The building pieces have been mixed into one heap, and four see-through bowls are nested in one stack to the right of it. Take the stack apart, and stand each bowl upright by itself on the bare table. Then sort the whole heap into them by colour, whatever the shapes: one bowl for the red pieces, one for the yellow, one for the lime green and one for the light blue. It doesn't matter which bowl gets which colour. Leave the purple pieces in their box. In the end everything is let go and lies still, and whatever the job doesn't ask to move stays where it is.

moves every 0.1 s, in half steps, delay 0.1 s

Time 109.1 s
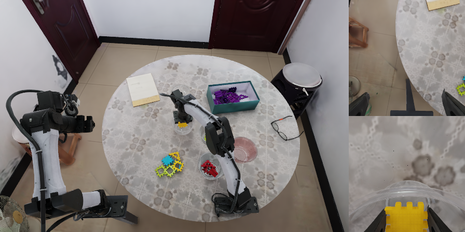C556 R508736396497598520599500515050 L402669350501588547600497505092

R510528490490500501490
R507524490491500503490
R507520490493500501490
R509520489491500503490
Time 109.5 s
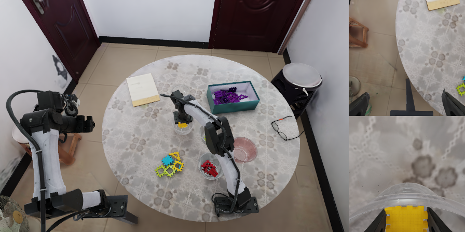C556 R508737396497598520599500515050 L402669350501588547600497505092

R507518490491500503490
R506514492493498501490
R503508494
R500508494
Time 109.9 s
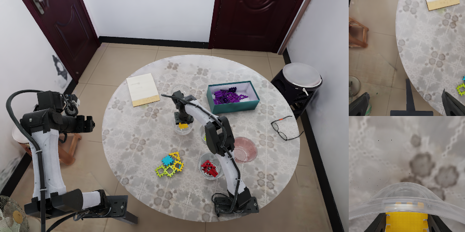C556 R509739396497598517599501515050 L402669350501588547600497505092

R500506494
R501504496
hold
hold
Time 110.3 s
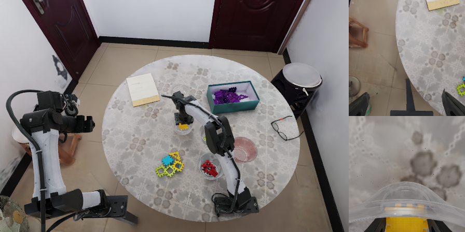C556 R509739395496599516599501516050 L402669350501588547600497505092

hold
R496476510506502503514
R490452518510502504508
R489412500511498506500
R487370484513496507500
